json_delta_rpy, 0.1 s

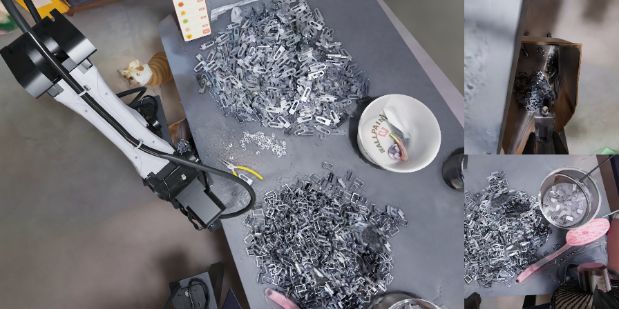R 279 -277 306, 44 1 -90, -1 -100 -1, 92. L 76 87 16, 1 1 -100, -95 -30 -1, 12. Camera 148 -6 750, 6 19 -98, 96 -30 0

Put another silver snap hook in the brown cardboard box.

{"left": {"grip": 0.29}}
